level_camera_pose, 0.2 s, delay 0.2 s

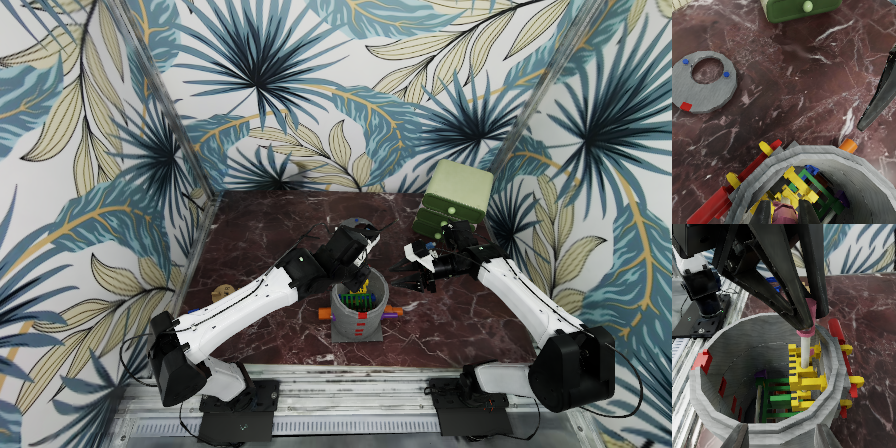R 167 654 340, -94 34 -5, -3 6 100, 35. L 73 635 355, 48 74 48, 72 -2 -69, 14. Camera 890, 1 79 61, 100 -2 0
R542664335406534495497506600035 L518659339548574548572498431014

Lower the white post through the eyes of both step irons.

R542664335406535495497506600036 L518660339549574547571498429000
